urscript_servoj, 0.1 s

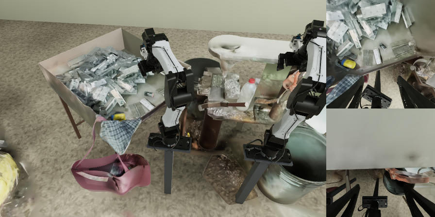R joints -12 77 97 -85 -5 -12, 269 -276 303, 44 -1 -90, 1 -100 1, 95. L joints 28 70 77 -74 -1 -5, 230 358 236, 33 20 -92, 56 -83 2, 73. Camera -635 168 909, 68 10 -72, 15 -99 0
servoj([-0.2164, 1.3384, 1.6871, -1.4790, -0.0854, -0.2125]) # right
rq_move(0) # right
servoj([0.4972, 1.2204, 1.3354, -1.2833, -0.0141, -0.0948]) # left
rq_move(59) # left

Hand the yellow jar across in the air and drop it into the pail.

servoj([0.5960, 1.2029, 1.2422, -1.1992, -0.0852, -0.2229]) # left
rq_move(61) # left
